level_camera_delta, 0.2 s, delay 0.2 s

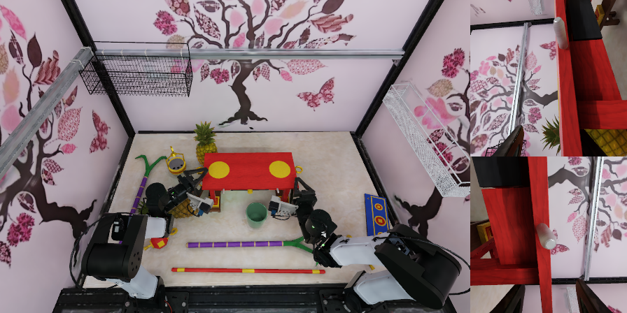R 213 701 446, -12 -1 99, 2 -100 -1, 54. L -101 689 479, 76 -6 65, 0 100 9, 53. Camera 880, 0 77 63, 100 0 0

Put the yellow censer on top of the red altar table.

R501503500499500498501 L500516500489500500501
